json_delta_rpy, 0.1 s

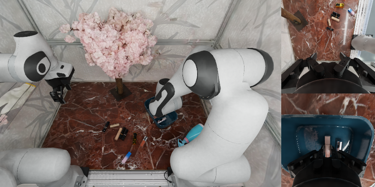R 398 -205 30, -1 1 -100, -87 -49 0, 18. L 333 311 329, 1 2 -100, -100 -2 -1, 85. Camera -117 -76 872, 65 0 -76, 0 -100 -1

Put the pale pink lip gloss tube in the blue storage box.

{"right": {"rotation": {"roll": -0.1, "pitch": -0.1, "yaw": 0.0}, "grip": 0.39}}
